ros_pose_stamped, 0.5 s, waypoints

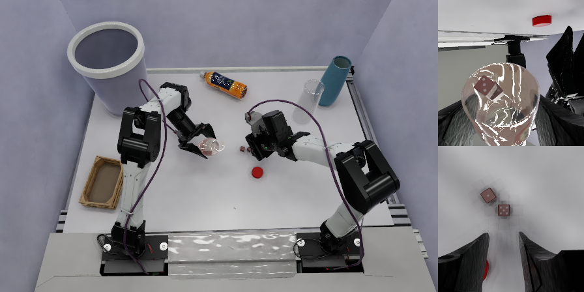R 332 -99 46, 49 43 -76, 66 -75 -1, 35. L 297 68 109, -51 -60 -61, 73 -68 6, 60. Camera -171 49 956, 50 -1 -87, -2 -100 0
right_pose: {position: {x: 0.3323, y: -0.0989, z: 0.0459}, orientation: {x: -0.877, y: -0.331, z: -0.324, w: 0.125}}
right_gripper: {position: 0.0352}
left_pose: {position: {x: 0.2971, y: 0.0682, z: 0.1089}, orientation: {x: 0.828, y: 0.350, z: -0.391, w: 0.200}}
left_gripper: {position: 0.0597}

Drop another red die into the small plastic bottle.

right_pose: {position: {x: 0.3375, y: -0.0937, z: 0.0294}, orientation: {x: -0.842, y: -0.297, z: -0.424, w: 0.151}}
right_gripper: {position: 0.0361}
left_pose: {position: {x: 0.2969, y: 0.0680, z: 0.1088}, orientation: {x: 0.828, y: 0.350, z: -0.391, w: 0.200}}
left_gripper: {position: 0.0566}
